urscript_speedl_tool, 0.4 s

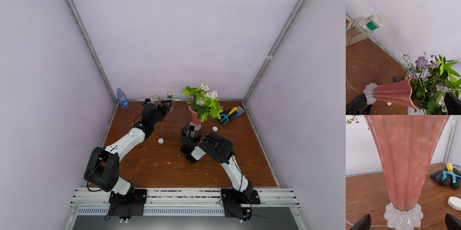R 146 806 534, 40 2 92, 92 -2 -40, 91. L -35 613 564, 49 23 84, 42 -91 1, 91. Camera 891, 0 78 63, 100 0 0

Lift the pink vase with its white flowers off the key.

speedl(in_tool([0.001, 0.001, 0.000, 0.00, 0.00, 0.00]), a=5) # right
rq_move(0) # right
speedl(in_tool([-0.028, 0.078, 0.050, -0.22, -0.13, -0.35]), a=5) # left
rq_move(0) # left
